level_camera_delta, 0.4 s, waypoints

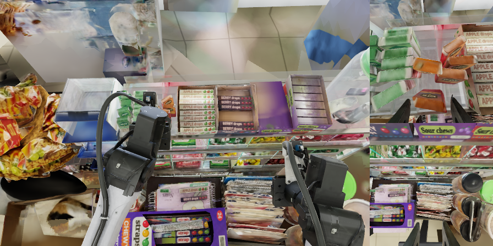R 242 672 144, -1 87 50, 100 0 3, 27. L -89 666 296, 2 71 70, 100 0 -3, 49. Camera 1132, -1 91 41, 100 1 0

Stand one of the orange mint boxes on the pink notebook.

R500500500500500500499 L500501500500500500491
